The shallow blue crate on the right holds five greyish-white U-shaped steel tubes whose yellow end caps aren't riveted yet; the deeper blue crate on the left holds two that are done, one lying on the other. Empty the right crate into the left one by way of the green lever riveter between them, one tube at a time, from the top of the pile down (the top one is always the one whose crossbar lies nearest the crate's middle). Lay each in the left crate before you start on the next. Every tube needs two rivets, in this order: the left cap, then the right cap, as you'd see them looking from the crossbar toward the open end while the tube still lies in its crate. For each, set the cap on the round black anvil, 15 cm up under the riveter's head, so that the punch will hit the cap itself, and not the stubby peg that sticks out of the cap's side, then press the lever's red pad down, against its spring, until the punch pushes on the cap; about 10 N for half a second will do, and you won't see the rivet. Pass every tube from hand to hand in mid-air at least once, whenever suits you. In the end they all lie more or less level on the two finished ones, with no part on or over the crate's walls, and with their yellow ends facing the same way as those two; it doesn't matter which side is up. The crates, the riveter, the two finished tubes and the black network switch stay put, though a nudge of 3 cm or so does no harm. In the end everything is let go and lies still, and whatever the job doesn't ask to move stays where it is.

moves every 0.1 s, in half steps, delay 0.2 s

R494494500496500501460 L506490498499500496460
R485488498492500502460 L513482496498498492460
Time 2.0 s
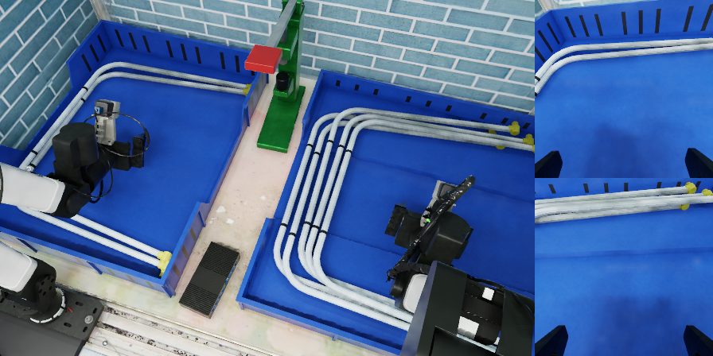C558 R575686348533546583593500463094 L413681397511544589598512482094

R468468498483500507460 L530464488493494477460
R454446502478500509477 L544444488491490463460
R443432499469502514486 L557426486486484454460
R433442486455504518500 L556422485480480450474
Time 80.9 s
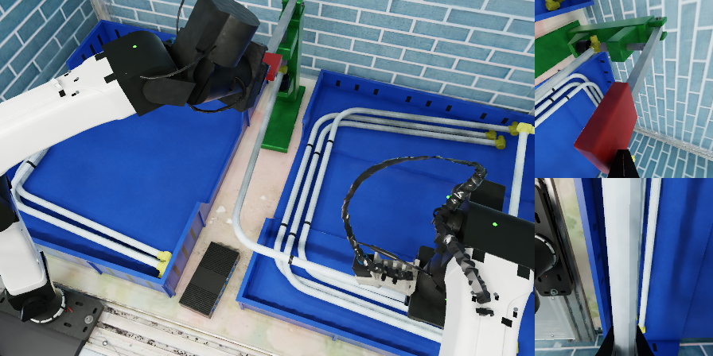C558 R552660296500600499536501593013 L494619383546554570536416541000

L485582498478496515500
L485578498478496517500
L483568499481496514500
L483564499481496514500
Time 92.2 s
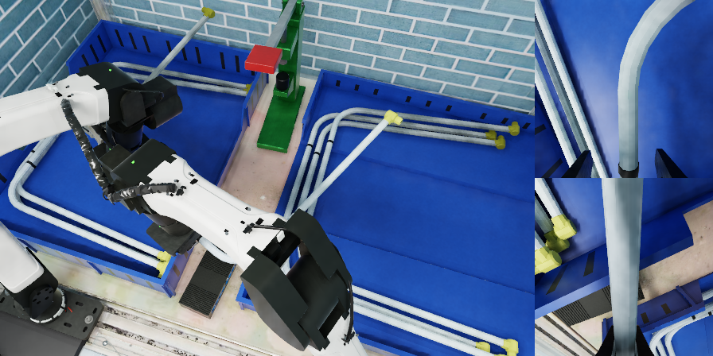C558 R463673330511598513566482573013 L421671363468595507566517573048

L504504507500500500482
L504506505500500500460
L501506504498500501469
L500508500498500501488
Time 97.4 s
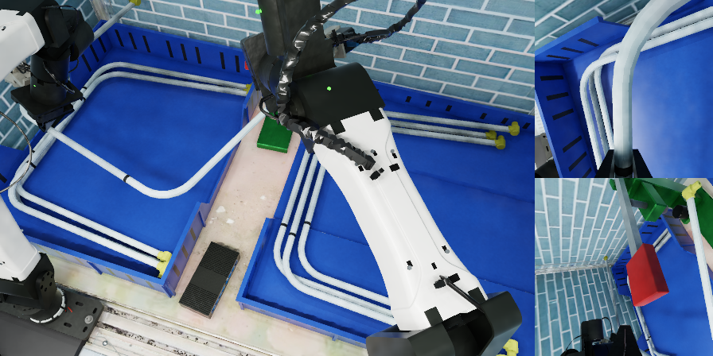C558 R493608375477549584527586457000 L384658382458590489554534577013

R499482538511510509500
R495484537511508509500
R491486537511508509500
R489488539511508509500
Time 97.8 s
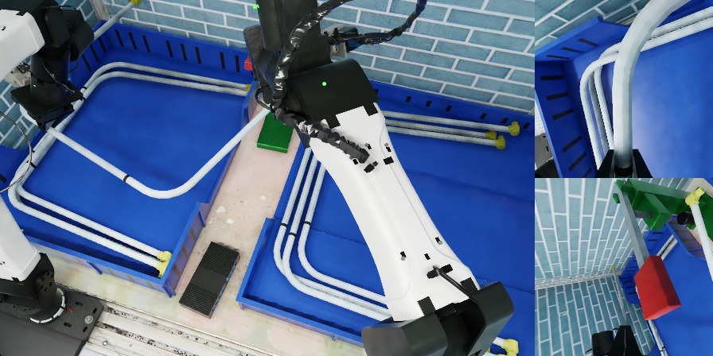C558 R494607378481547586520588457000 L384658382458590489554534577013

R487490533510504505500
R488488527509500503500
R488488523509498503500
R488486521509498503500
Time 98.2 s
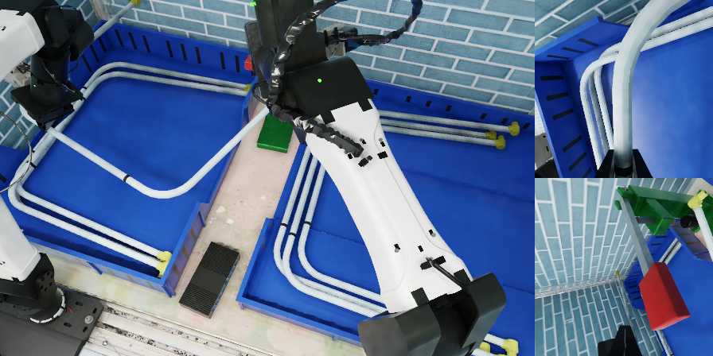C558 R494607381484545588516589457000 L384658382458590489554534577013

R490488520509498501500
R489490518507498502500
R490492516507498502500
R493494511
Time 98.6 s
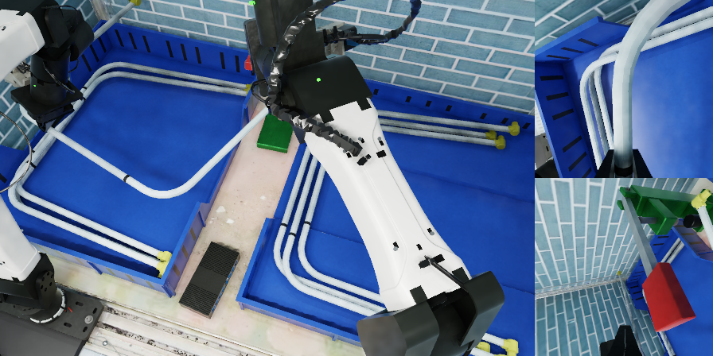C558 R494606381484544588515589458000 L384658382458590489554534577013

R495496506
R496500501
R496502501
R497504499
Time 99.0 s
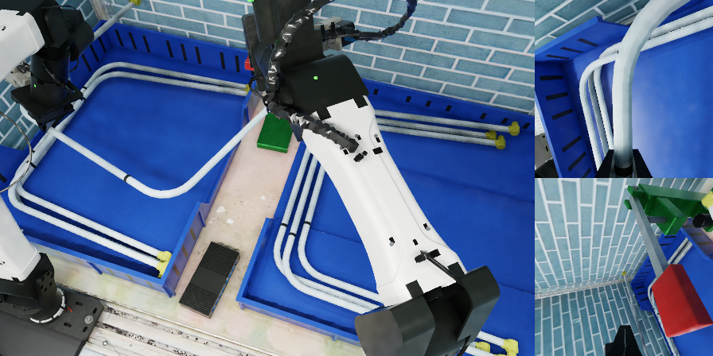C558 R493605384483541590513591461000 L384658382459590489554534577013

R497506499
R499504498
R499504498
R499504498
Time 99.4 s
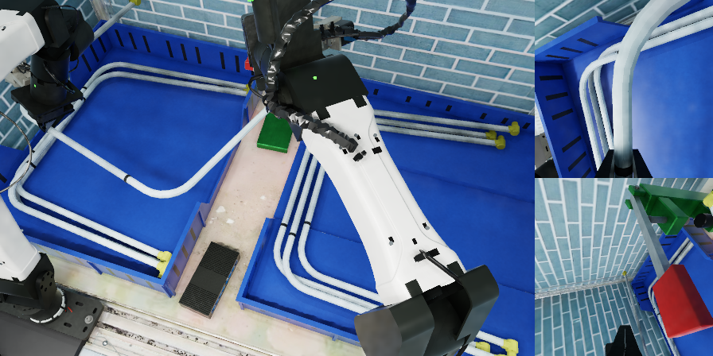C558 R493605384483541590514591461000 L384658382459590489554534577013

R499504498
R499504498
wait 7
L488494502498502501490
L477488505498506501490
L456488512
L440492515499506503490
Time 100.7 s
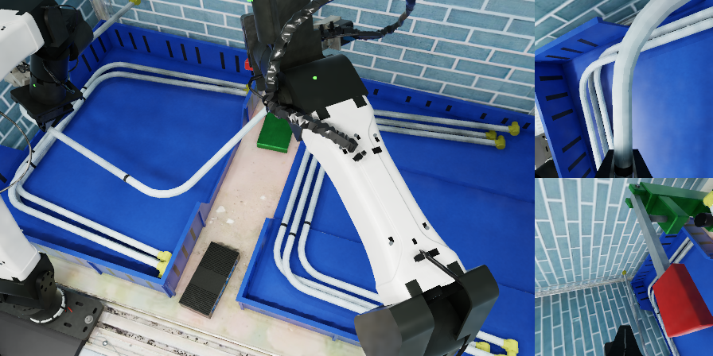C558 R492605384482541589514591461000 L383658382459591490554534577013

L443498514501504502490
L454502514501502504490
L474508510
L486514509501504504490
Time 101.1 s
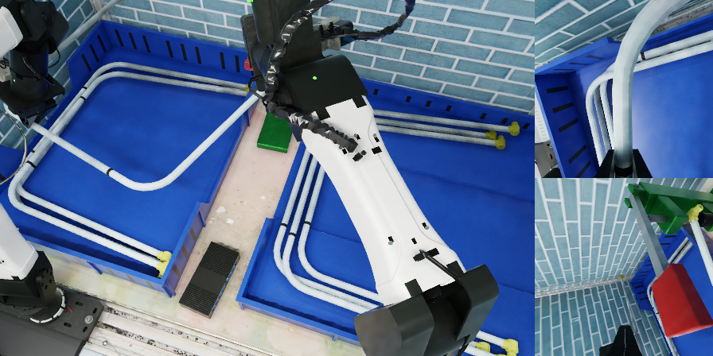C558 R492605384483541589514591461000 L375657384460591489554533578013

R499528498491500497500 L490516503497504505490
R499558496484500495500 L492520496495504506490
R499582496477500493500 L493518492493502504490
R497596497472500492500 L493516490493502504490
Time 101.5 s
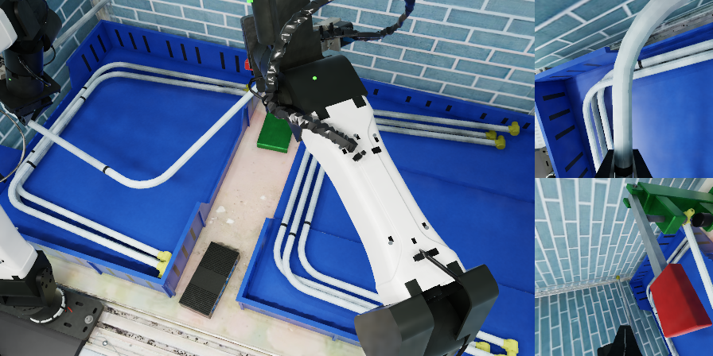C558 R492607383483543589515590459000 L373658386460591492554531578013

R497596497471500494500 L493510492495502504490
R496598499469500495500 L494510494495502506490
R498596501469502495500 L493510492495502506490
R500584500474502496500 L493510492495502504490
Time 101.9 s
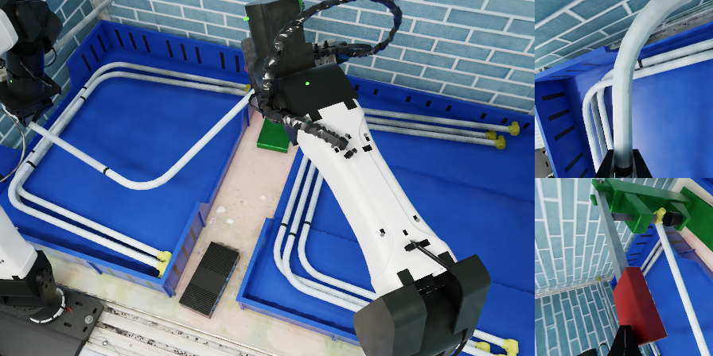C558 R492618382484553583519585450000 L373659386460591491554531578013

R501584497472502496500 L494508494495502504490
R503578495474502496500 L495502497
R505576496474502496500
R505574496475502495500
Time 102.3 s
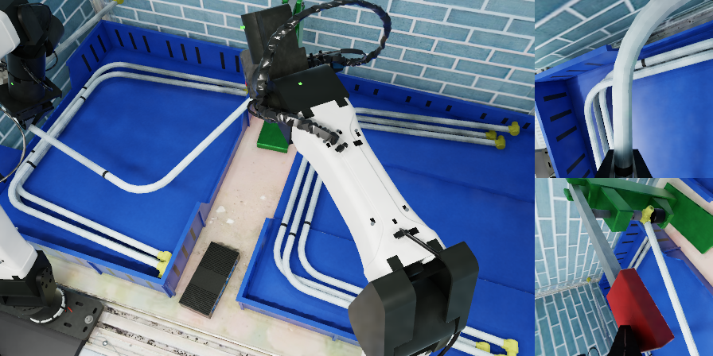C558 R492625383485559580520581444000 L373660385460591490554533577013

R505568496476502497500
R505564496478504496500
R505562496478504496500
R507562496478504496500
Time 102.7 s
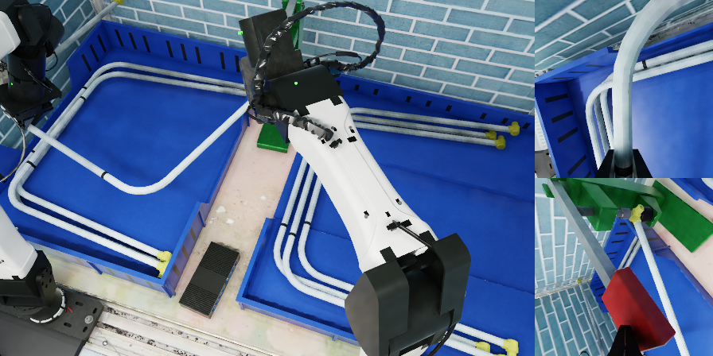C558 R491630382485564576521577440000 L372660385459590490554534577013

R507560496479502498500
R506552494480502498500
R505546494483502499500
R506544494485502498500
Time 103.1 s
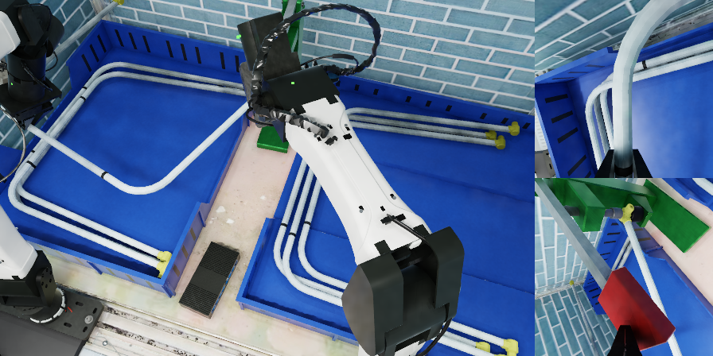C558 R491634382486566573522574437000 L372660385459590490554534577013

R506544494485502498500
R506544494485502498500
R506542494485504498500
R506538494487504498500
R505532494489502497500
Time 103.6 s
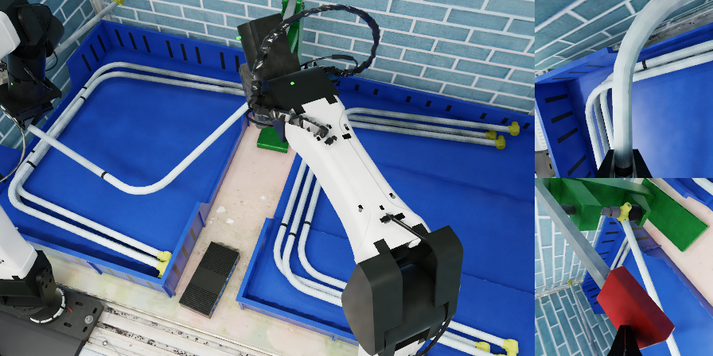C558 R491635382486567573522574436000 L372660385459590490554534577013

R505520494493502498500
R505514494493500498500
R505516494493500498500
R504538499484500495500
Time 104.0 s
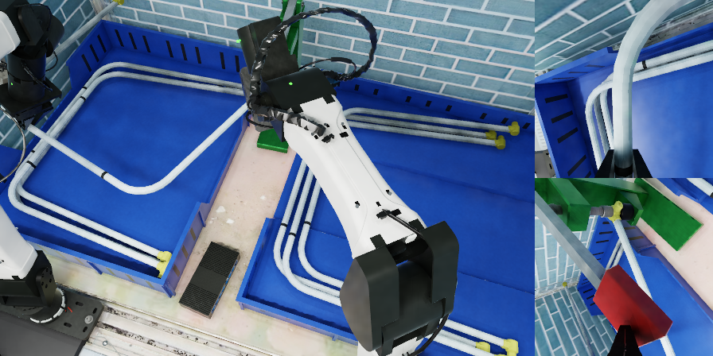C558 R491637382486569571521572434000 L372660385459590490554534577013

R504554501475502493500
R505568503470502491500
R506570500472502492500
R508580493470500491500
R510590493467502489500
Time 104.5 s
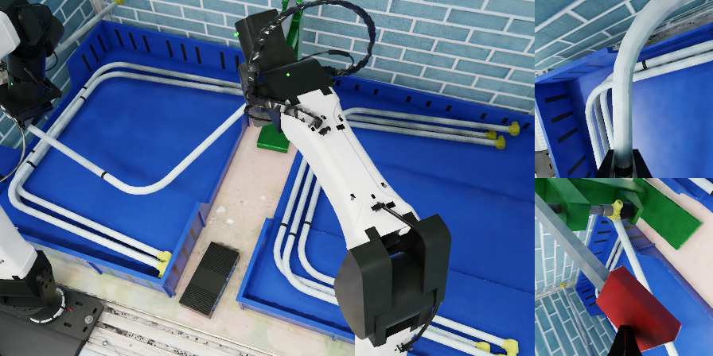C558 R490637383486571569521570432000 L372660385459590490554534577013

R510596493465502488500
R510602491463502489500
R513608488462502487500
R515614487460502487500
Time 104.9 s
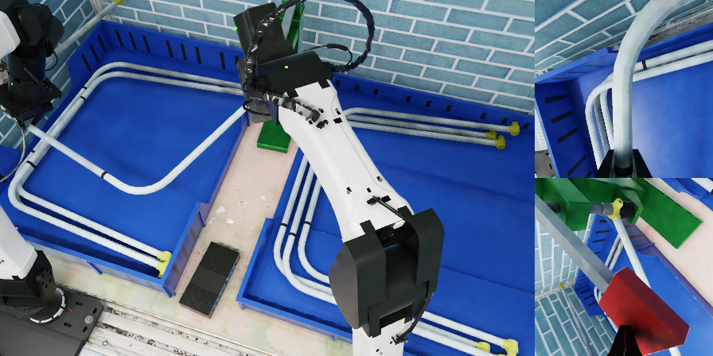C558 R490637385486573567521568430000 L372660385459590490554534577013

R515618487460502485500
R515622487460502485500
R514622483460500485500
R515622481462500485500
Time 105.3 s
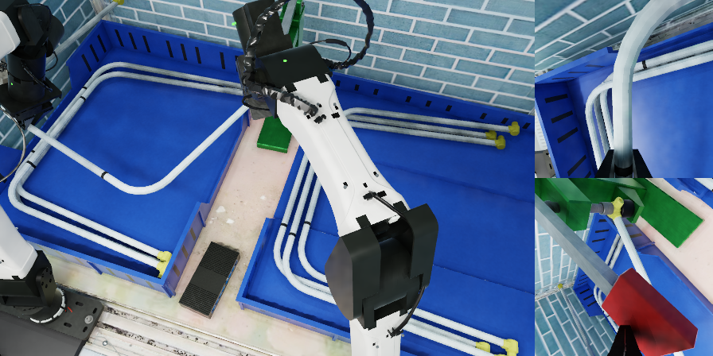C558 R489637386486574566521567429000 L372660385459590490554534577013

R517622480462502485500
R517622480462502485500
R517624480462502485500
R517622480462502485500
R517622480462502485500
R517622480462502485500
R517612480466502486500
R518600478471502486500
R517572476482502489500
R516542472491502492500
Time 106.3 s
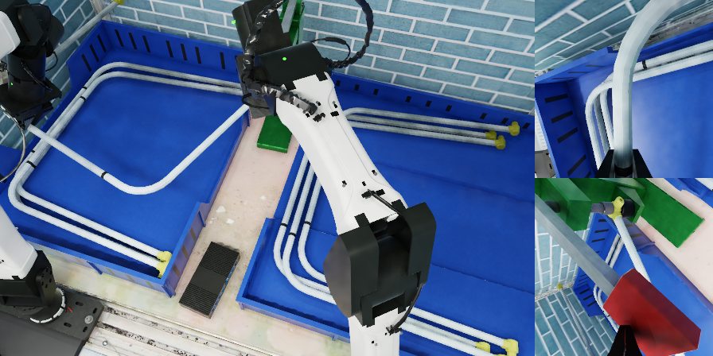C558 R489637386486574566521567429000 L372660385459590490554534577013

R516512472500502494500
R518484469509502495500
R518462469513502496500
R517432474522502497500
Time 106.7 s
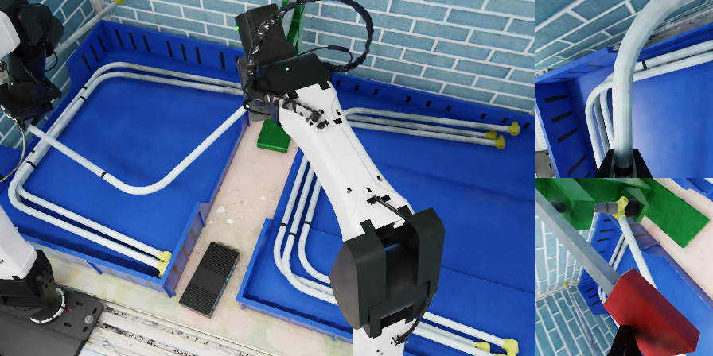C558 R490637386484571569520571432000 L372660385459590489554534577013

R514402485534502500500
R510382491540502502500
R505362484547502504500 L501486502
R502356474549500503500 L501476502
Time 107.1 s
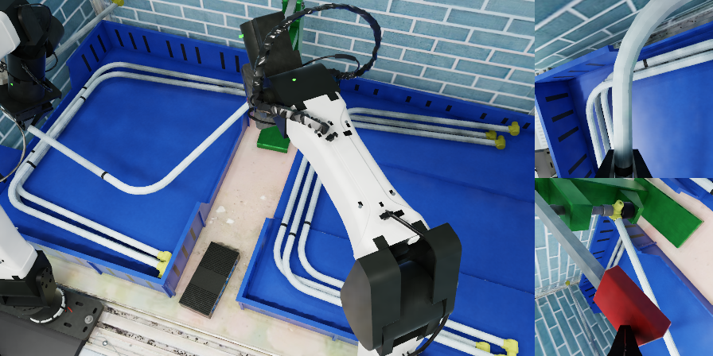C558 R491634382484568571520573434000 L372660384459590489554534577013

R502376472542500501500 L501472502
R499384458535490497500 L497474499
R502392445529482493500 L494482495504502501490
R503410451525482492500 L495486497506502500490
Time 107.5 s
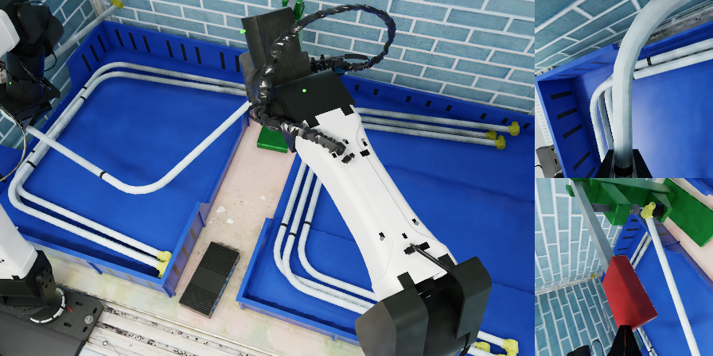C558 R491621378482557580519582446000 L372659383459590487554536576013

R504416440523472486500 L487486500508512498490
R505420429522462483500 L482484503510520497490
R511438421518454478540 L474482517512532498490
R517448421517450476540 L472478532514542498490
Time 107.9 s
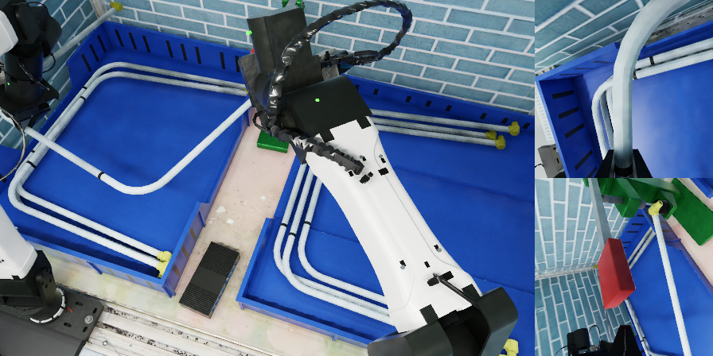C558 R492616371478556580528582450000 L371659382459590486554536576013

R523466426515450474540 L473480555518550498490
R524482430512448473522 L473482567518554498490
R521498433508448472515 L475484581518558498490
R521508435506446471500 L478484591516562499490
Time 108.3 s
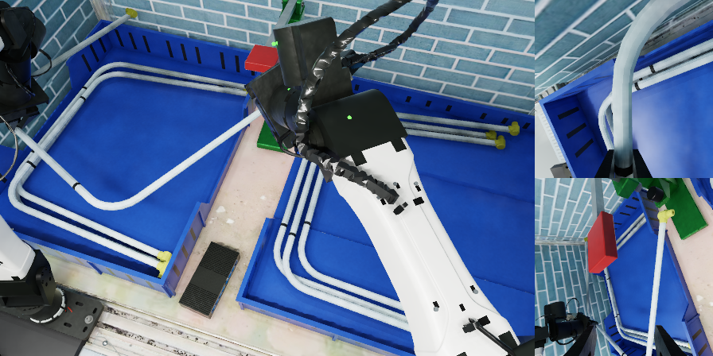C558 R495617360468561573548577457052 L366660384459591491566536566013

R523516438503448470500 L483486600516564499490
R524522438503448470500 L490492608516566497490
R525528440501450470500 L499498618515566495490
R528532441501450470500 L504498627517566495490
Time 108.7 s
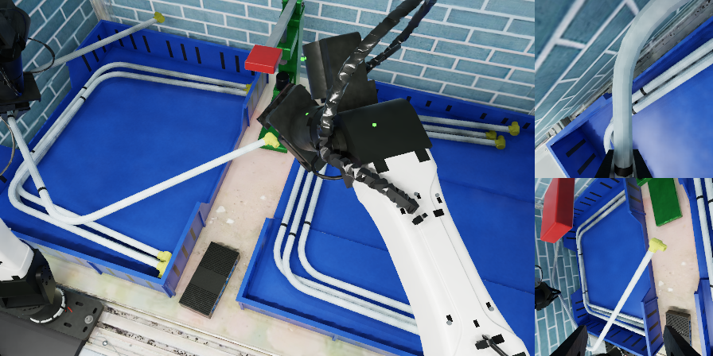C558 R500625351462571559567565465061 L361661392458591502581536547013

R518510459506462479500 L510488606519552494490
R518512463506464479500 L514484605519550494490
R520520462505462477500 L517482608519552494490
R518512471507468481500 L515480596519542494490
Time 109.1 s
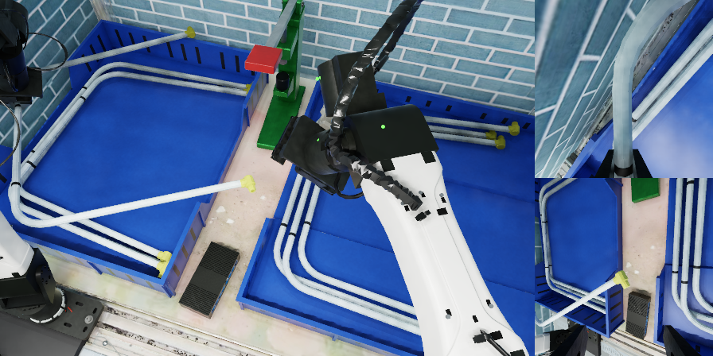C558 R504635344462581545580553473061 L360665402461592510590535525013

R522522470504468478500 L520486598519544494490
R523528472503466476500 L525486599518546492490
R520522477502472480500 L522480590519538494490
R524532478500470475500 L525482593521540493490
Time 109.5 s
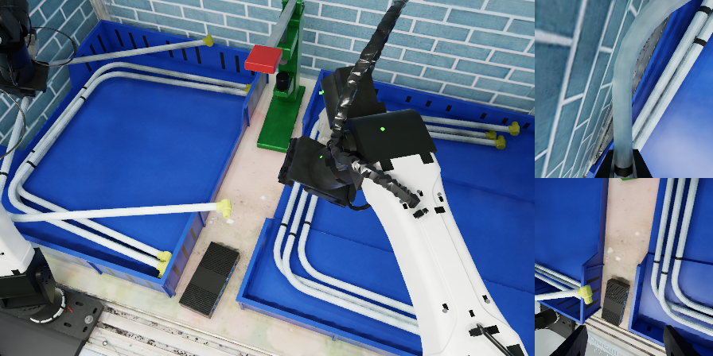C558 R507642338465587534589542484061 L362667412466593517594533506013

R529540480500466473500 L529484593518542492490
R525536486501472477500 L526478584519534494490
R527544485498472473500 L531482585519534494490
R529546485499470471500 L534482582519536494490
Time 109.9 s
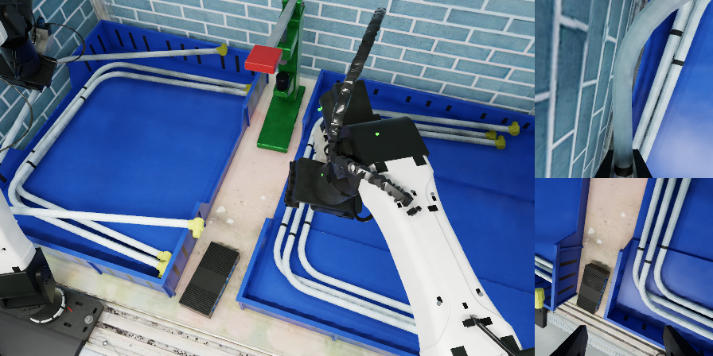C558 R510650333470592524595532495061 L364670421472593522595531491013

R530558482497466470500 L538482587520538496490
R530566482496464468500 L538482589522536495490
R523566486497464471500 L535480579522532497490
R517562493500466473500 L537476572522530497490
